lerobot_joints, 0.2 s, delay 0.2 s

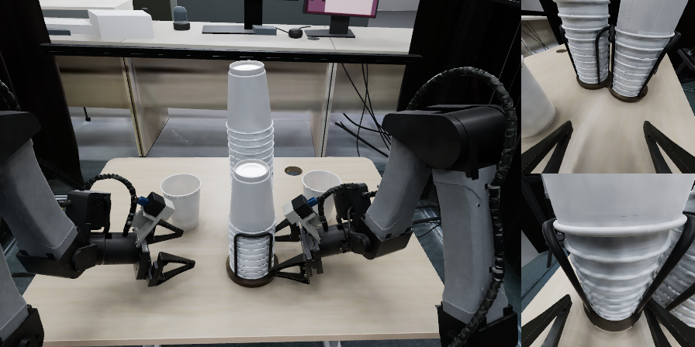R joints 21 115 31 49 -69 -32, 248 -49 47, -6 98 -21, 100 5 -3, 93. L joints -10 98 15 48 54 27, 259 126 52, 33 -88 -34, -93 -36 4, 93. Camera -248 -1 553, 84 -4 -54, -3 -100 2
{"right_j1.pos": 20.9, "right_j2.pos": 115.4, "right_j3.pos": 30.7, "right_j4.pos": 48.8, "right_j5.pos": -68.9, "right_j6.pos": -32.3, "right_grip.pos": 99, "left_j1.pos": -10.1, "left_j2.pos": 97.7, "left_j3.pos": 15.0, "left_j4.pos": 47.9, "left_j5.pos": 54.1, "left_j6.pos": 27.2, "left_grip.pos": 100}

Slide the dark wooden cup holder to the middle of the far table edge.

{"right_j1.pos": 12.2, "right_j2.pos": 107.2, "right_j3.pos": 21.7, "right_j4.pos": 52.7, "right_j5.pos": -67.7, "right_j6.pos": -31.5, "right_grip.pos": 100, "left_j1.pos": -12.8, "left_j2.pos": 112.3, "left_j3.pos": 17.0, "left_j4.pos": 68.7, "left_j5.pos": 60.9, "left_j6.pos": 24.0, "left_grip.pos": 100}
